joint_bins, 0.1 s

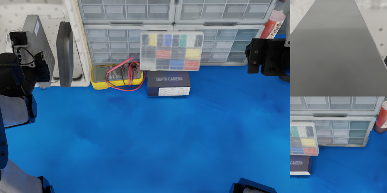R joints -20 51 65 -49 -17 -11, 273 -274 317, 84 1 -55, 0 -100 -1, 92. L joints 15 87 29 46 12 4, 414 311 162, 97 5 -22, 5 -100 -3, 26. Camera -126 3 704, 58 -1 -81, -1 -100 1

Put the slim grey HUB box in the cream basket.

128 128 128 128 128 128 255 127 129 127 127 127 128 0
